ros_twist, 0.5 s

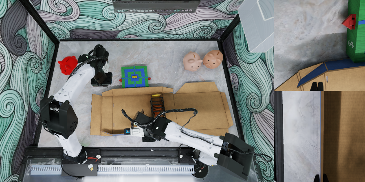R 115 -18 58, -3 28 -96, 100 5 -2, 3. L 371 178 111, 2 -7 -100, -2 -100 7, 0. Camera 39 10 893, 35 0 -94, 0 -100 0

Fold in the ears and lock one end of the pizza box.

right_twist: {linear: {x: 0.000, y: 0.000, z: 0.000}, angular: {x: 0.00, y: 0.00, z: 0.00}}
right_gripper: {position: 0.000}
left_twist: {linear: {x: 0.000, y: 0.001, z: 0.000}, angular: {x: 0.01, y: 0.00, z: 0.00}}
left_gripper: {position: 0.000}
